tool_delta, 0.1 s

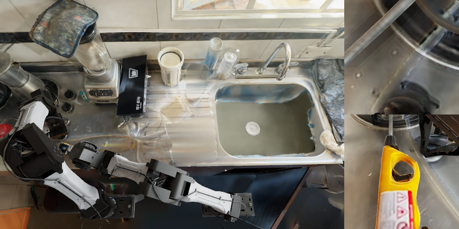R -399 805 138, -77 58 25, 30 0 95, 39. L -504 825 229, -24 95 -19, -51 4 86, 37. Camera 841, 0 93 37, 100 0 0

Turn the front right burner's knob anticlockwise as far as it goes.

R500500500500500500461 L501499500500498486490
